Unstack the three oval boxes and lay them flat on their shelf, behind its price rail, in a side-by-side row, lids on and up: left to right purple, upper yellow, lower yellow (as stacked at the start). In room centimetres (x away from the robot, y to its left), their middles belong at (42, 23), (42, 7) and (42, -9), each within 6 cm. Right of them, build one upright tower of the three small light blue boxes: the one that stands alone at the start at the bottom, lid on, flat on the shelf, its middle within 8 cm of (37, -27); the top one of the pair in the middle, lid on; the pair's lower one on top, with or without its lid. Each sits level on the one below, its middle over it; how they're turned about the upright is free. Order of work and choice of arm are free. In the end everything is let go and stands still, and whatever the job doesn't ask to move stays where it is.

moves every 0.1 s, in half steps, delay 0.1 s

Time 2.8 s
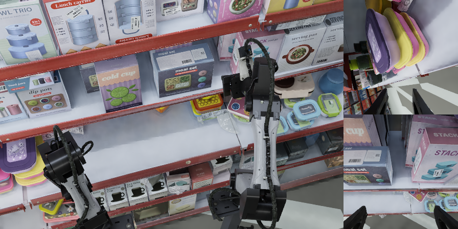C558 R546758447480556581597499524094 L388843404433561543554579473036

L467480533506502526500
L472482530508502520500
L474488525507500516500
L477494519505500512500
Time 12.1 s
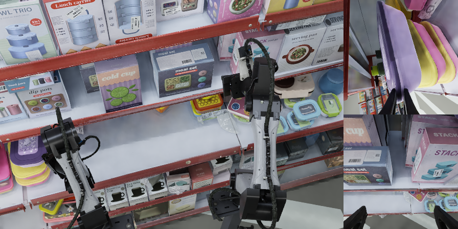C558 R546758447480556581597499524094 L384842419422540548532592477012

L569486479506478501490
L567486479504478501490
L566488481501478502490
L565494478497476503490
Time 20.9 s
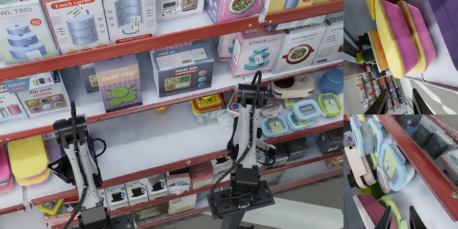C558 R585870458556557560463582457026 L386856413414543526538590477035

R508512481495504497500 L507504524506512493500
R508512481495504497500 L507504524506512493500
R508512481493504496500 L507504524506512493500
R508510483495504497500 L505504522505512495500
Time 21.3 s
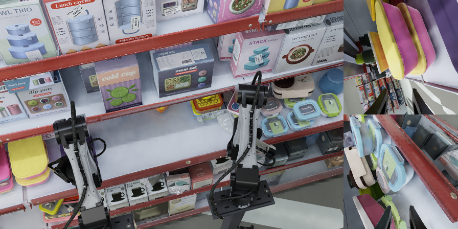C558 R585871458556557560463582457026 L386857414414544528538590477035

R505504489 L505504515503508497500
R504504493 L504502509503506497500
R501500496 L503500505
R500500498
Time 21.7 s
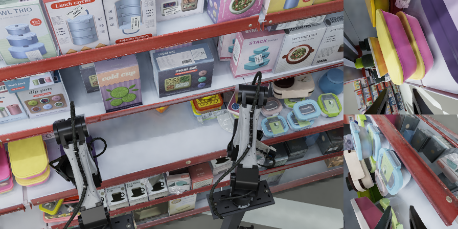C558 R586872456558557558463582457026 L387857416417545532539589477035

hold
hold
hold
hold
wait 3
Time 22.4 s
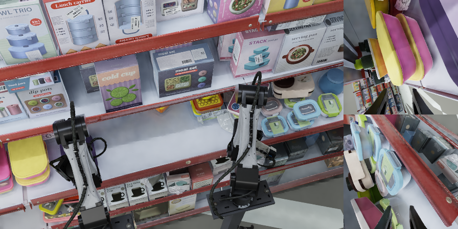C558 R586872456558557558463582456026 L387857416417545533540589477035

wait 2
R514512503500504500500 L487508503500494502500
R527522508502508500500 L476518505501492502500
R527522508502508500500 L476518505501492502500
R526520510504508501500 L477522501500492502500
R521516515504506501500 L479516501500492502500
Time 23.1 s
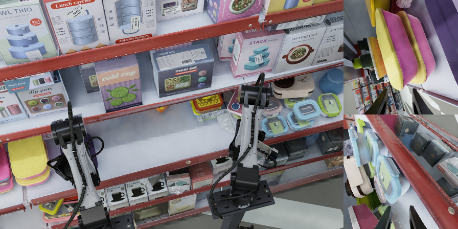C558 R589874457561556556462582458026 L384859417416545531540589480035

R522518513504506501500 L478514505501492502500
R518516512 L481512502500494502500
R514512511502504500500 L486514499500494502500
R510512511502502500500 L486514499
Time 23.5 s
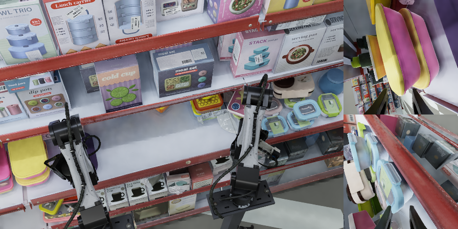C558 R593876459563555555461584462026 L381860418415543529540590482035

R511512513504502501500 L485512501500494502500
R512514509 L485510503
R512510511504502501500 L485508503500494502500
R506506510 L492510500
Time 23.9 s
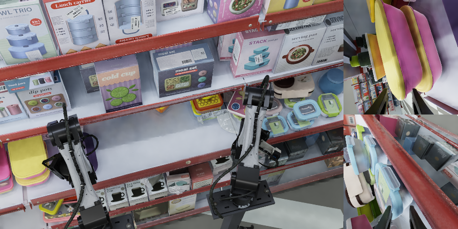C558 R595878459564554554460584463026 L379861419414542528540591484035

R502504509 L495512497
R501504506 L499512494
R501504506 L500514492
R499504506 L500512492
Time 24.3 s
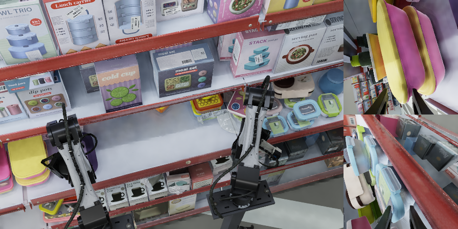C558 R595878460564554555460584464026 L378860419414542528539591486035

R499504504 L499512494
R499502504 L499510494
R499500506 L499506498
R499500504
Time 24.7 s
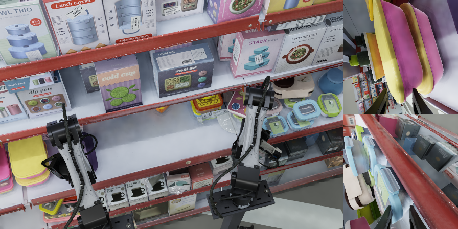C558 R595878460564554554460584464026 L378862419413542526539591484035

R499498504
hold
hold
hold
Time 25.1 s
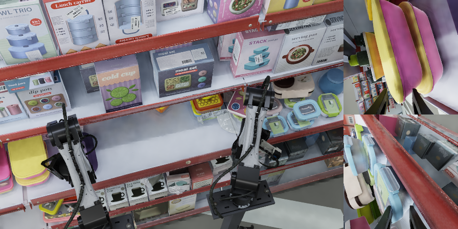C558 R595879460563554555460584464026 L378862419413542526539590484035

R501498504502502499495 L500500500502500499490
R503496507502502499495 L500502502502500499490
R503498505502502499493 L500502502502500499489
R501498502500502498495 L501502502502502500494
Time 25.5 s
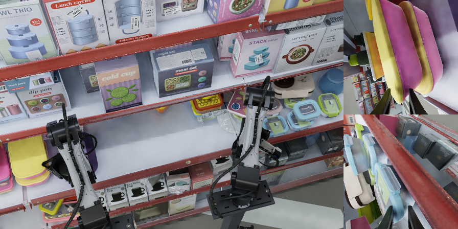C558 R595878461564554555460584464021 L378862418413542526540590484024

R502500500500502500492 L500502502500502500493
R502500500500502500493
R502502499498502500491 L499496506502502500492
R500504498498500500494 L499496506502502500494
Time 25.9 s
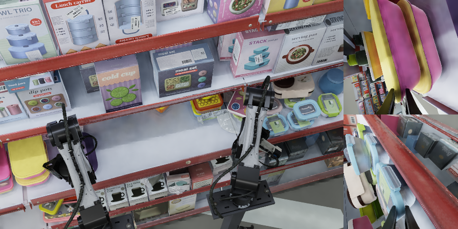C558 R595878462564553556460585466014 L378863418413543525540590484016

R500504498498500500488 L499498506502502500492
R501504496498500500488 L501500504500502500495
R501484496498500500489 L501500504500502500488
R499464496 L501500504500502500488
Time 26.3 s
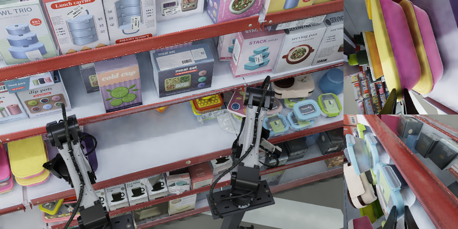C558 R595878462564552556460585466013 L378862418413542526540591485012

R500462500 L501500504500502500489
R501444504 L501480502501500502490
R503430515506500499490 L502460500503500507490
R505434522509500498490 L502454500503500507490
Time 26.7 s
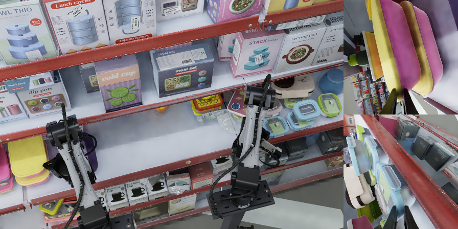C558 R595876459563556553459583461013 L378862418413542526540591485012

R505448522511500496490 L500450502504498507490
R504468519511500498490 L494450507508496508490
R505474515509500498490 L494448509510496511490
R504474517511500498490 L494444509512496511490
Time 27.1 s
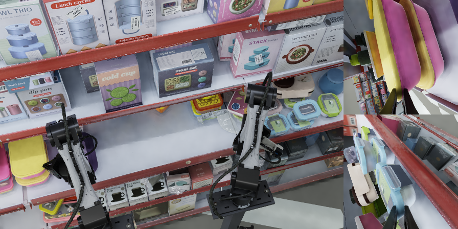C558 R595872459563557553459582461013 L378860417413543526539590481012

R504472517511500496490 L494444509512496511490
R504472517511500496490 L493448511514494511490
R504474517511500498490 L493452513514494510490
R503478515509500498490 L493454513514494510490
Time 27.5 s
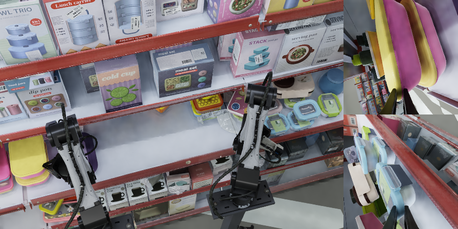C558 R595871459563556553459583462013 L379859417413543526539590480011

R502486511507500497490 L493454513514494510490
R501496502 L493454513516494510490
L491458510514494510490
R500504498 L493472503511494507490
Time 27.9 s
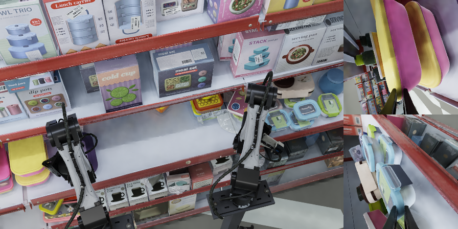C558 R595868462564553556460585465013 L378856418413541527537591482011

R499506496 L494484499507494504490
R499506496 L497494497503496503490
R499506496
R499506496
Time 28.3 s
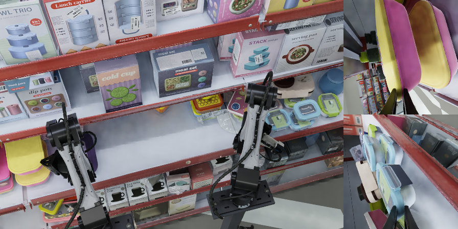C558 R595868462564553556460585466013 L378853418411538526535593486011

R499506496
R499506496
R499506496
R499506496
R501506496
R501504496
R501504496
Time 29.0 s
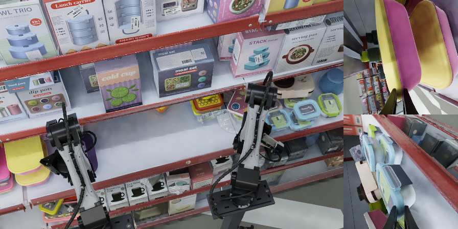C558 R595868461564553556460585465013 L377853418411537526535593487011

hold
hold
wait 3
R499488498500490502490 L520502503
R497476493498480501490 L538502503
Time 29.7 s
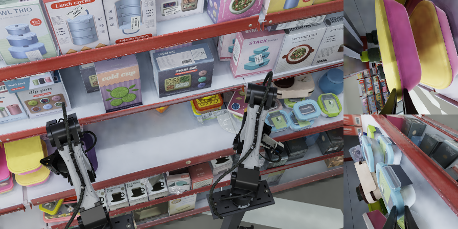C558 R595868461564553556460585465013 L378853418411537526535593487011

R496456491500464502490 L557502501500502498490
R493436496503452503490 L567504493
R490416514510442502490 L571502486497494497490
R485408529514436501490 L575496485498492500490
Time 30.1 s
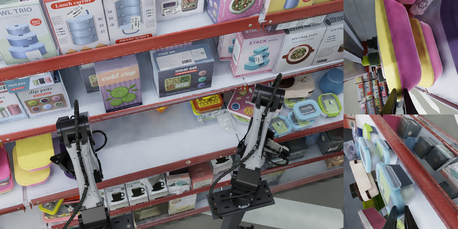C558 R596866454556559558463581454013 L388854421413538531535593486011

R479426536515446499490 L549492483498490501490
R473432528512444501490 L549494477496488501490
R471434520510440502490 L554498474493488503490
R474442516508450502490 L537498472493486504490
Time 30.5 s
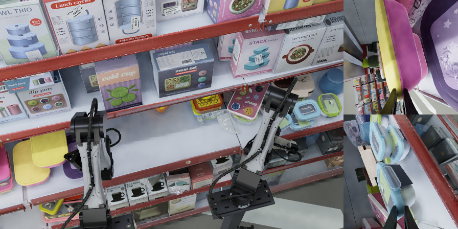C558 R597858455541558570473581449013 L399854423414539533537592488011

R473442510506450501490 L550496481493490504490
R462450505503442503490 L554496480493488504490
R460462505503450505490 L537492474492488508490
R451466499505448505490 L545490476492490508490
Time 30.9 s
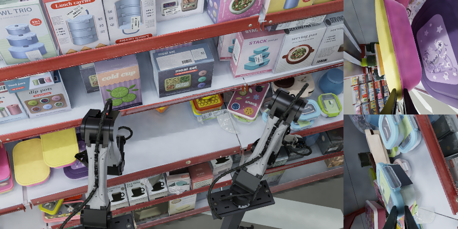C558 R596850454527557577483582445013 L410854425415540534539591489011

R433474495503442505490 L548490470489488510490
R435478495503450507490 L530486470487486513490
R432474494507448506490 L541482475489490514490
R421476494509444504490 L544480471488490518490
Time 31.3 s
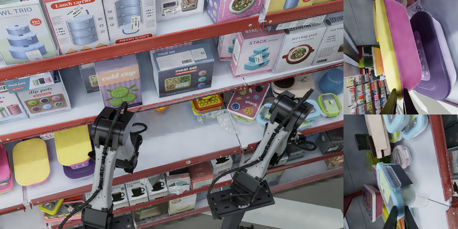C558 R591848452511559580493581442013 L421856427417543535542590490011

R430480492509454506490 L524478467485490519490
R424476490509450506490 L532478470485492521490
R422472490511446505490 L533482463480494524490
R435470495511454505490 L516486461478494526490
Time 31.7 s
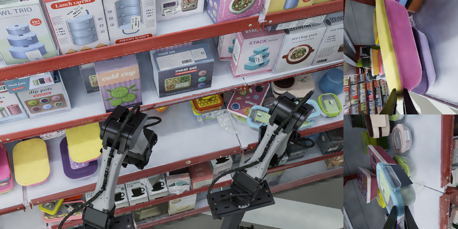C558 R583848450495559581504581441013 L432855430418544535546589496011

R427474489511450507490 L525486463478496526490
R417476485510446509490 L529484466476496525490
R429476487510454509490 L516484469476496525490
R420484491510450511490 L525484471476498525490
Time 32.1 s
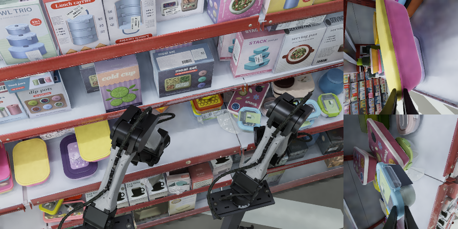C558 R575847448479558579515581444012 L442855432417543535545589497011

R409494493510444511490 L530486468474500525490
R422492498510454511490 L516490467472498524490
R416506501509452512490 L518490465472500524490
R411520502507452514490 L514490466471498526490
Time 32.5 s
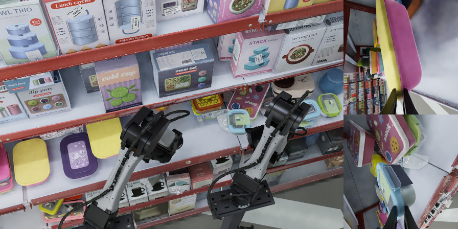C558 R567848448465558574526582448012 L452855435417543537546589499011

R413524504507454514490 L511492470471498526490
R410524507509454514490 L503508468471500526490
R413524510511456513490 L494520464471500526490
R416524515511456513490 L486530464471500526490
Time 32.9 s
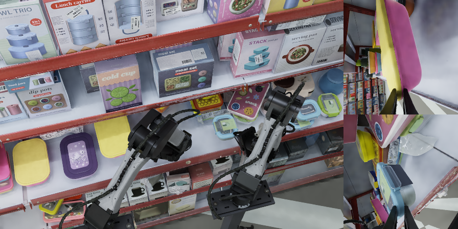C558 R556856448451559564534581452012 L459858436417543536546589499011

R421532514511460513490 L482532465471500526490
R431532513511468513490 L479522466474500525490
R438532508511472515490 L478512470474500525490
R446522504509476514490 L478504470474500525490
